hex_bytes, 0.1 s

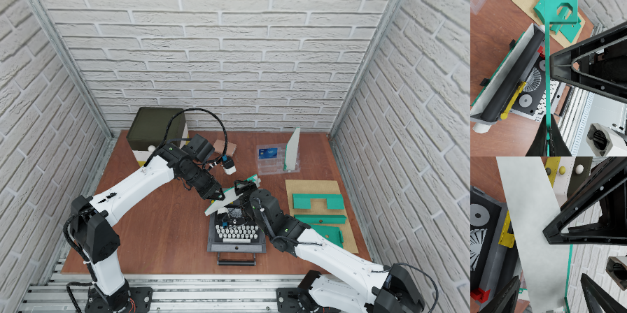R 26 695 406, -43 41 81, -25 -91 32, 74. L -38 697 389, 60 79 -12, 42 -44 -79, 4. Camera 905, 1 78 63, 100 -1 0

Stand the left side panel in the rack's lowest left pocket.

8017FE80980D8037FD334800800800800800800FFF
